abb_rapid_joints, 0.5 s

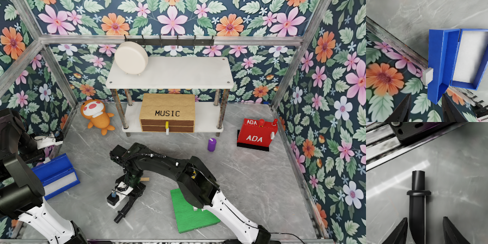R joints 60 145 128 -70 -35 -90, 169 175 44, -48 32 -81, 50 86 4, 47. L joints 36 102 88 -64 1 91, 314 523 146, 18 12 -98, -81 -55 -22, 42. Camera -130 -44 883, 64 -1 -76, 0 -100 1
T_ROB_R: MoveAbsJ [60.1,145.2,127.9,-69.6,-34.9,-89.7], vmax, fine, tool0;
T_ROB_R: g_MoveTo 47.0;
T_ROB_L: MoveAbsJ [35.6,101.6,88.3,-63.5,1.4,90.9], vmax, fine, tool0;
T_ROB_L: g_MoveTo 41.9;

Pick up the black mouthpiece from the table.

T_ROB_R: MoveAbsJ [61.5,145.7,124.2,-65.9,-34.6,-87.8], vmax, fine, tool0;
T_ROB_R: g_MoveTo 48.2;
T_ROB_L: g_MoveTo 42.1;
